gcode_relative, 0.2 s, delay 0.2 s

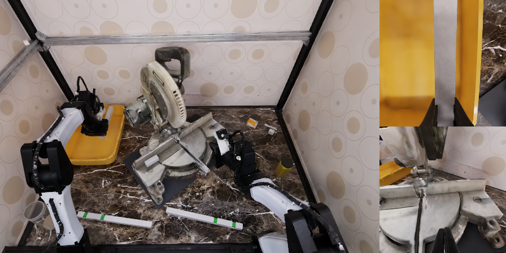R 359 -155 179, 79 52 -31, 54 -84 -2, 0. L 475 333 123, 30 1 -95, -1 -100 -1, 20. Camera -129 -65 882, 64 0 -77, -1 -100 -1

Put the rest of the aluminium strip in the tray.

T1 G91 G1 X18.2 Y-23.0 Z7.3 A0.5 B-0.7 C-1.0 S0.0
T2 G91 G1 X5.8 Y1.3 Z-23.1 A0.0 B0.1 C0.2 S0.0
